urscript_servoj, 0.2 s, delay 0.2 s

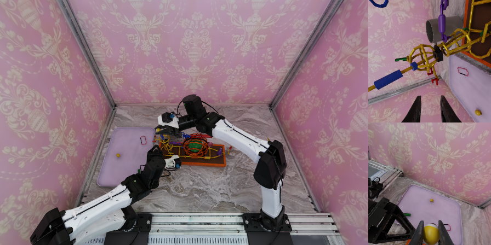R joints 46 114 106 -19 -50 -40, 296 166 311, -13 95 -30, 93 22 30, 19. L joints -47 51 24 1 -46 80, 271 190 194, 95 4 -30, -31 16 -94, 26. Camera -120 58 882, 63 0 -78, 0 -100 0
servoj([0.7989, 1.9932, 1.8500, -0.3286, -0.8721, -0.7010]) # right
rq_move(203) # right
servoj([-0.8153, 0.8951, 0.4137, 0.0258, -0.8055, 1.3979]) # left
rq_move(185) # left

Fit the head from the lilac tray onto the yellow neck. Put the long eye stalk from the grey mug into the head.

servoj([0.7884, 2.0053, 1.8077, -0.2829, -0.8821, -0.7071]) # right
rq_move(255) # right
rq_move(186) # left
